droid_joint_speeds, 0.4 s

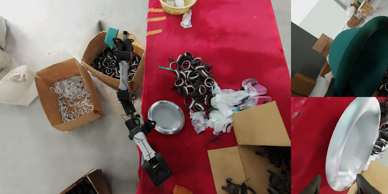R joints 97 78 35 -46 45 -7, 97 -27 73, 70 10 -70, 68 19 71, 58. L joints 62 152 82 70 -56 52, 138 789 38, -47 88 0, 53 28 -80, 14. Camera 0 -114 1103, 13 27 -95, 90 -44 0

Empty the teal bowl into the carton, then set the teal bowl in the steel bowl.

[0.68, 0.11, 0.57, -1.00, -0.05, 0.82, 0.37, -0.10, -1.24, -0.79, -0.96, 0.70, -0.52, 1.00]
